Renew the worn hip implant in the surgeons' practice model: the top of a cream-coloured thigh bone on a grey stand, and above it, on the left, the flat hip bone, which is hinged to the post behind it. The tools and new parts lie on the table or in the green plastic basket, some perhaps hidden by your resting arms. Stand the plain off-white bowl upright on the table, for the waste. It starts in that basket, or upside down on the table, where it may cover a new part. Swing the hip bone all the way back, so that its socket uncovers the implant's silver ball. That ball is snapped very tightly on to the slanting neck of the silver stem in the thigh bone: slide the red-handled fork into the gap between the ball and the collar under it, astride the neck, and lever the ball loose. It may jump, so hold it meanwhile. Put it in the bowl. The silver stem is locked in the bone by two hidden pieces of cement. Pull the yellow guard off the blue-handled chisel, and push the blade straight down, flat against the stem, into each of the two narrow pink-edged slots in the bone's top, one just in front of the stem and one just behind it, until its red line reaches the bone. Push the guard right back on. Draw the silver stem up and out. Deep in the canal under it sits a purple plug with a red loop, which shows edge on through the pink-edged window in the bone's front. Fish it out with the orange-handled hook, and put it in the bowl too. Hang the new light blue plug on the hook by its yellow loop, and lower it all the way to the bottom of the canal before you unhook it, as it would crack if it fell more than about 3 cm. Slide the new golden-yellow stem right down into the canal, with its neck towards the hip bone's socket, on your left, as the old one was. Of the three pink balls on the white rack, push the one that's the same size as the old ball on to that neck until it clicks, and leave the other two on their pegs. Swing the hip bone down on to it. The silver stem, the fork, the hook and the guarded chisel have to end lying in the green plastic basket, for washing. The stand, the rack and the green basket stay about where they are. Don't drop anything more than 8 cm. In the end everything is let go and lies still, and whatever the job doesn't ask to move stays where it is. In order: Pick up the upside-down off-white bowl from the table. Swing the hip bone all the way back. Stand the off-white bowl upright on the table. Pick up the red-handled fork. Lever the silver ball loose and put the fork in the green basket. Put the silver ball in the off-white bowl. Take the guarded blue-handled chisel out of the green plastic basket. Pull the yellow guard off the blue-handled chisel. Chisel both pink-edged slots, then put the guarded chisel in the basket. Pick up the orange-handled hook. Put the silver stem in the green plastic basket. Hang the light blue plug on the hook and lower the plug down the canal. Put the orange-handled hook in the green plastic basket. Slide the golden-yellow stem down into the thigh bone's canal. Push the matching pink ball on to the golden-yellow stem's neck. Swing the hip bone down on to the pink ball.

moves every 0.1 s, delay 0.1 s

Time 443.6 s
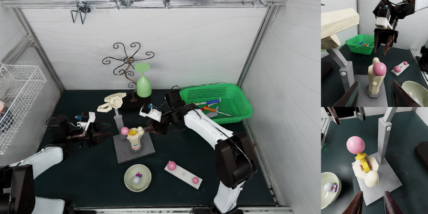C549 R486674370422562507512503599035 L446668364595508531532487406053

L486485497470494488500
L486485498470494488500
L487486498470493488500
L487487500470493488500
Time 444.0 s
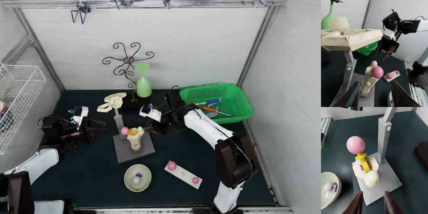C549 R486674370422562507512503599035 L442662364593506537536458417053

L488488500470492488500
L488488502470491488500
L489488503470491488500
L489487504470490488500
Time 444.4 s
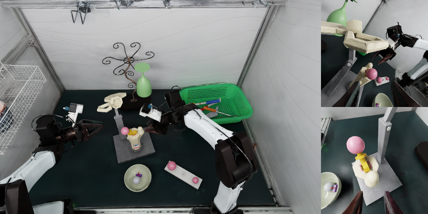C549 R486674370422562507512503599035 L439658363591506541535434433053

L489487505471490488500
L489486505472490488500
L490486505472490488500
L490487506472490487500
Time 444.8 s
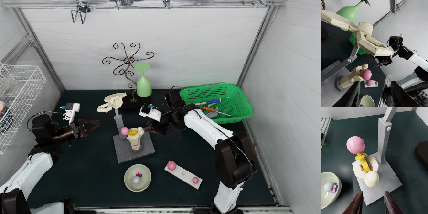C549 R486674370422562507512503599035 L438655363588507547531416455053

L490488506472491488500
L490489506472491488500
L490490506472491488500
L490491506472491488500
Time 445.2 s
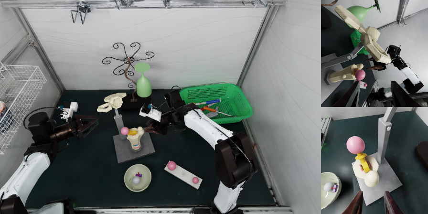C549 R486674370422562507512503599035 L436652364585510551524405479053

L490492506472491488500
L489493507472491488500
L489493507473492489500
L488494508473492489500
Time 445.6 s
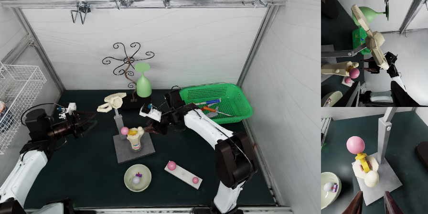C549 R486674370422562507512503599035 L435650365583513554515401501053

L488495509473493489500
L488499510472493489500
L490501507478495492500
L491502506481495493500
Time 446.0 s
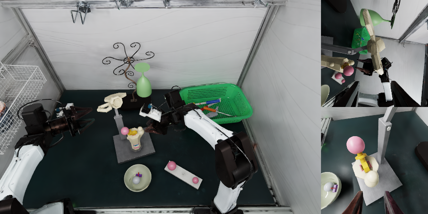C549 R486674370422562507512503599035 L432647368581517555505403523053

L491501506482496493500
L491500506483496493500
L490497508487496495500
L491496507491497496500
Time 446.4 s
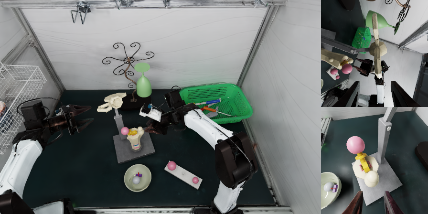C549 R486674370422562507512503599035 L430648370581521555499407537053

L493496505494497497500
L494497504495498498500
L495498502496498498500
L495498502497498498500
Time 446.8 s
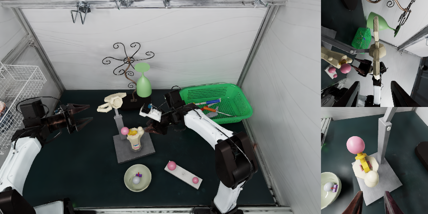C549 R486674370422562507512503599035 L430647371581522555497409541053

L495498502497498499500
L495498502498498499500
L496498502
L498499502
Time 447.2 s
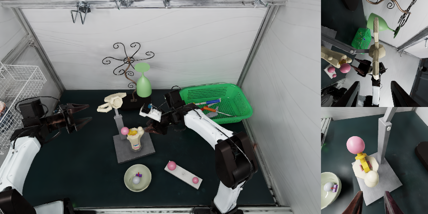C549 R486674370422562507512503599035 L429647371580522556496409542053

hold
hold
hold
hold
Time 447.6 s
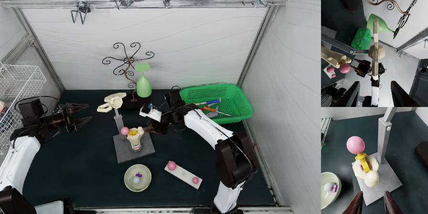C549 R486674370422562507512503599035 L428646371580522556495410543053

L504500504501500500491
L508501508501500500491
L513503512502500499495
L517505512
L518507511
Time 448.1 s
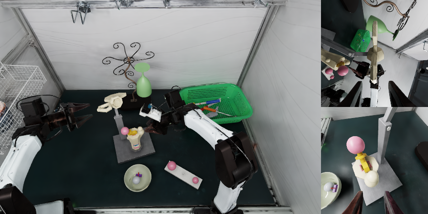C549 R486674370422562507512503599035 L430646374579522557494410543046

L513509507
L510509506
L509509505
L511509505
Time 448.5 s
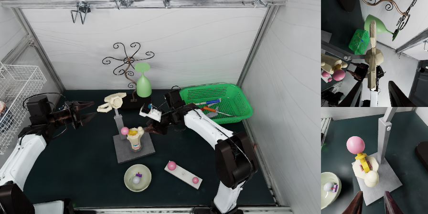C549 R486674370422562507512503599035 L433647377579521557494409542046

L512510505
L510510504
L510510502499502500500
L510510500
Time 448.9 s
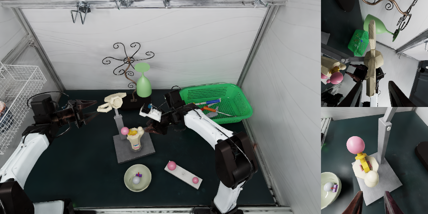C549 R486674370422562507512503599035 L435647378579521557494409542046

L509510499
L507508499
L505508499
L505508498
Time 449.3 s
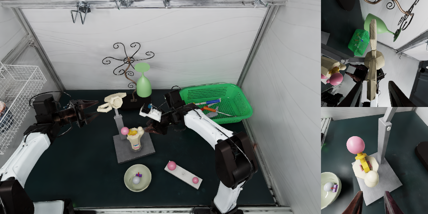C549 R486674370422562507512503599035 L436648379580521557494410542046

L505508498
L505508498
L504507498
L502504499
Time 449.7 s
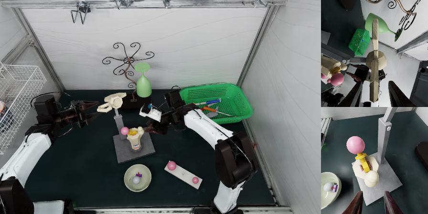C549 R486674370422562507512503599035 L437650378580521556494410543046

hold
hold
hold
hold
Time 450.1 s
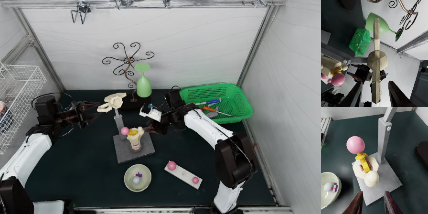C549 R486674370422562507512503599035 L437650378580521556494409542046

hold
L500500500499500500464
L500500500499500500464
L500500500499500500482
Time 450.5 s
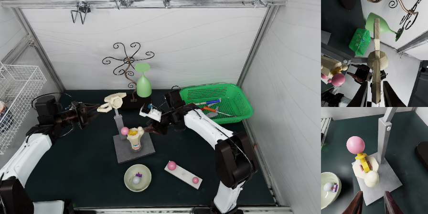C549 R486674370422562507512503599035 L437650378580521556494409542021

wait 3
L500501499499500500506
L501501499
L500501499
L500501499
L500500499
L500501499
L501498498505502501500
L502495497510503502500
L504494492518505504500
L505493488525507505500
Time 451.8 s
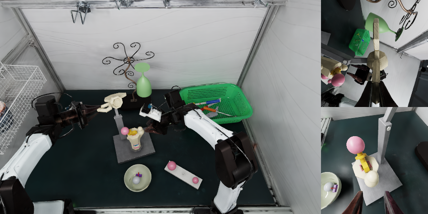C549 R486674370422562507512503599035 L437650378580520556495408540014

L507494484530509507500
L507495482531510508500
L507497482532511509500
L507499481533511510500
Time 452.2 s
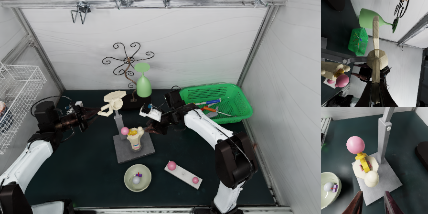C549 R486674370422562507512503599035 L439650374583513555502402519014

L507501481534511511500
L507503481534511511500
L506506482534511512500
L506508482533511512500
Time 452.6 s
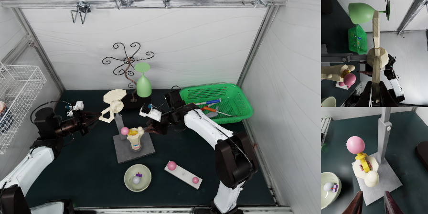C549 R486674370422562507512503599035 L440652369586508551511401497014

L506510483533510513500
L506512484532509513500
L505514486531508513500
L505515487530508514500
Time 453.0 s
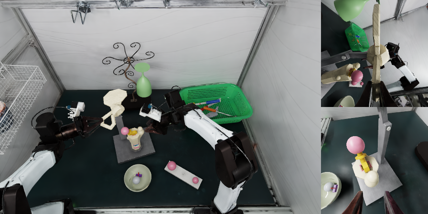C549 R486674370422562507512503599035 L442655364590505543521408467014

L505517488529508514500
L505519489529507514500
L505520490529507515500
L506521490528507515500
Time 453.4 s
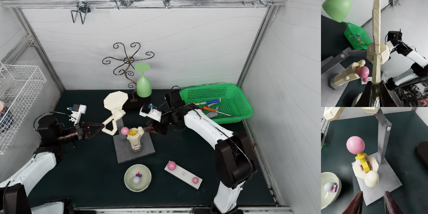C549 R486674370422562507512503599035 L443660360593507537528422444014

L505522492528506515500
L505522494527505515500
L504522495526505515500
L504522497526504516500
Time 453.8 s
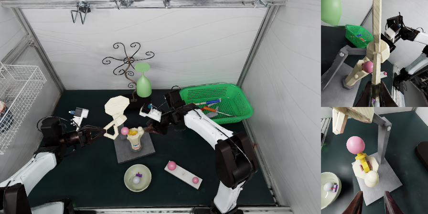C549 R486674370422562507512503599035 L443665358593511534534443425014

L503521499525503516500
L503520501523503516500
L503519502522502515500
L502517503520502514500
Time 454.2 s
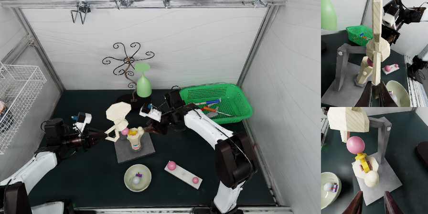C549 R486674370422562507512503599035 L444671358592517534538467414014

L502514504516501512500
L502512504515500511500
L502511505514500511500
L502510505512500509500
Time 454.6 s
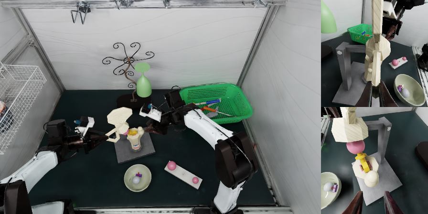C549 R486674370422562507512503599035 L443674358591521536540483410014

L502509505511500508500
L502509505511500507500
L502508504509499506500
L502507504507499505500
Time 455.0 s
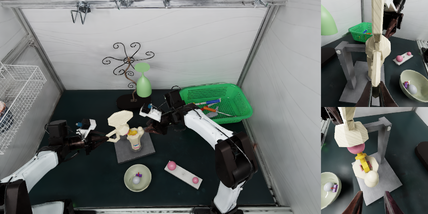C549 R486674370422562507512503599035 L443676359590523537540493409014

L502505503504499504500
L502503503503499503500
L502503503
L502502503
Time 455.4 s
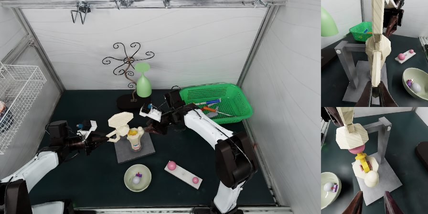C549 R486674370422562507512503599035 L443677359589524538540496408014

L502502502
L503502502
L503502502
L502502502
L502502502
L502502502
L503502502
L502502502
L502502502
R505498497499499500511 L502502502501499501532
R509497493498498499511 L503502502501499501532
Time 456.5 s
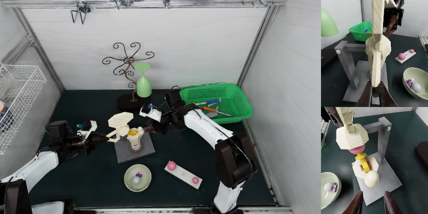C549 R486674370422562507512503599037 L443677359589525538540496409020

R518491491498498499506 L501501501501500500518
R524483489498497500500 L498501501
R525474491501498501500 L495501496500501499500
R523466493504498503500 L492501491499502499500
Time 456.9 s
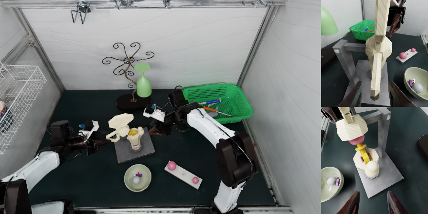C549 R491675370424564505513507599045 L444678359588526539541497409045

R515468494505498503500 L486498487
R509474496504498503500 L480494484500503499500
R503482496503498502500 L477486485502503498500
R501487496502498502500 L478480486505503498500
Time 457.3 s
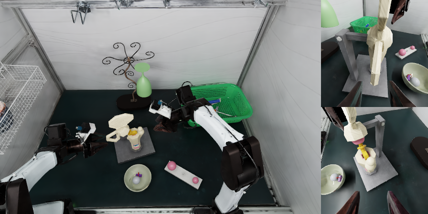C549 R496669370423563508514504599045 L438680357587529539543493410045

R500488496502498502500 L486481487505504497500
R500488496502498502500 L489483486504504497500
R500488497502498502500 L490484487504504497500
R500487497503498503500 L489483490504503496500
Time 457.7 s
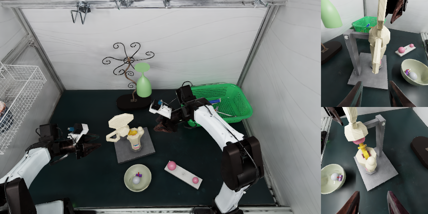C549 R496669370423564507513505599045 L433678355587530540543496410045

R500489497503499502500 L490485491503503496500
R500492497 L493486490502503495500
R500496498 L493486491502503495500
L495485492503502495500
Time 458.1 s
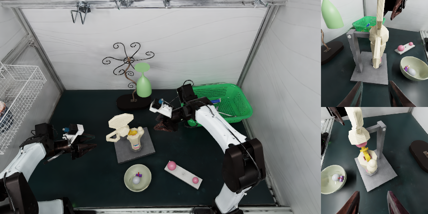C549 R496666369422562508512502599045 L429677353587530539541498409045

R500502500 L494485495503501495500
R500502500 L494485497503500495500
R500502500 L494485500502500495500
R500502500 L497485500502500494500
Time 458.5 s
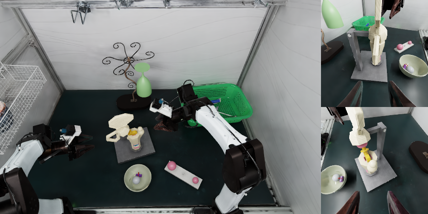C549 R496665369422562508512502599045 L427677353587530539541498409045

R500502500 L499485499502500494500
R500502500 L500486499502500494500
R500502500 L499486499502500494500
R500502500 L499486499502499494500
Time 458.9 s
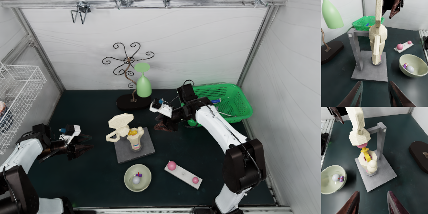C549 R496665369422562508512502599045 L427676353588530538541498409045

R500502500 L499488500502499495500
R500502500 L500492500501500497500
R500502500 L501494500
R500502500 L500497500
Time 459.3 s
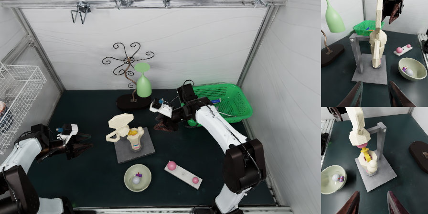C549 R496665369422562508512502599045 L427673353589525539541498409045

R500502501
R500502501
R500502501
R500502501
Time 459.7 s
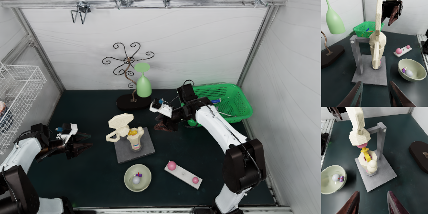C549 R496665369422562508512502599045 L427673353589525539541498409045

R501502501
hold
hold
hold
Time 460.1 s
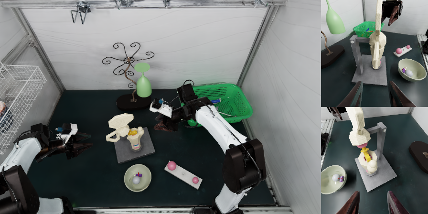C549 R496665369422562508512502599045 L427673353589525539541498409045

hold
hold
hold
hold
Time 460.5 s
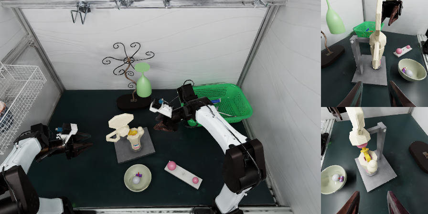C549 R496665369422562508512502599045 L427673353589525539541498409045

hold
hold
hold
hold
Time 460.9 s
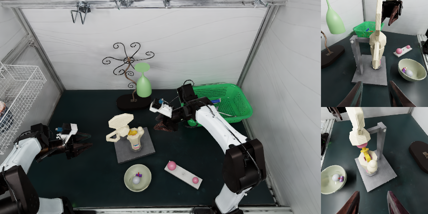C549 R496665369422562508512502599045 L427673353589525539541498409045

done
